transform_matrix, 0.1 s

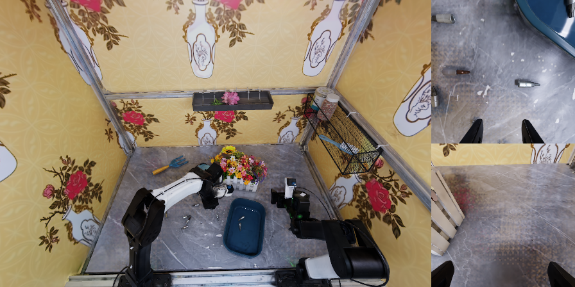R 350 -306 84, 90 1 -43, 0 -100 -3, 93. L 297 41 81, 3 -15 -99, -97 -25 1, 38. Camera -104 13 892, 70 0 -71, -2 -100 -2
right matrix: 0.430 -0.004 0.903 0.350 -0.032 -0.999 0.011 -0.306 0.902 -0.034 -0.430 0.084; gripper: 0.093
left matrix: 0.252 -0.967 0.032 0.297 -0.956 -0.254 -0.149 0.041 0.152 0.007 -0.988 0.081; gripper: 0.038

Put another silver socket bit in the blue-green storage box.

left matrix: 0.181 -0.983 0.038 0.307 -0.968 -0.185 -0.170 0.080 0.174 -0.006 -0.985 0.076
